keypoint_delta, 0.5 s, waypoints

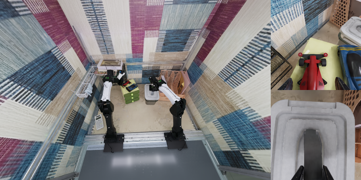R 191 711 586, 3 87 49, 100 -1 -5, 24. L -145 624 650, 65 54 53, 64 -2 -77, 62. Camera 925, -2 78 63, 100 2 0

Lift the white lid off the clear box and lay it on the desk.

R550497383460479515445489528 L500500500497500504503500497
